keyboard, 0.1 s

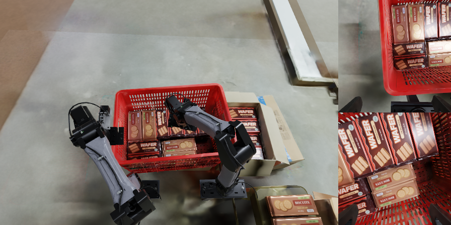R 68 868 408, 9 96 27, 98 -3 -21, 92. L -244 716 284, -1 93 37, 100 0 3, 91. Camera 1480, 0 88 48, 100 0 0

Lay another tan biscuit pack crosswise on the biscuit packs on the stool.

R> a7 f3 w4 q1
